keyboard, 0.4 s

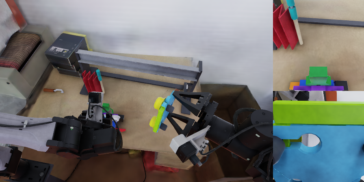R 98 380 222, -81 3 58, 7 -98 16, 81. L -121 534 291, 10 48 87, 99 0 -12, 50. Camera 673, 0 81 58, 100 0 0

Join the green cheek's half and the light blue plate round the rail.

R> x14 L> f13 w25 q1 x1
